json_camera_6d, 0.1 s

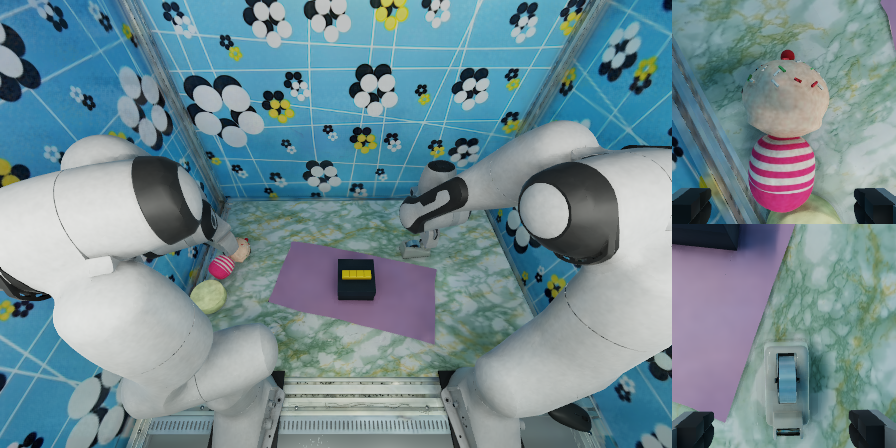R 284 24 945, 2 63 77, -9 -77 63, 76. L -393 75 901, 0 63 77, 88 36 -30, 78. Camera 881, -1 -63 -77
{"right": {"position": [0.284, 0.024, 0.945], "rotation": [-0.995, 0.086, -0.041, -0.093, -0.769, 0.632], "gripper": 0.076}, "left": {"position": [-0.393, 0.075, 0.901], "rotation": [0.473, -0.683, 0.557, 0.881, 0.365, -0.301], "gripper": 0.078}}

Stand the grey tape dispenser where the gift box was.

{"right": {"position": [0.293, 0.020, 0.950], "rotation": [-0.995, 0.081, -0.058, -0.099, -0.770, 0.631], "gripper": 0.078}, "left": {"position": [-0.393, 0.075, 0.901], "rotation": [0.473, -0.683, 0.556, 0.881, 0.364, -0.302], "gripper": 0.078}}
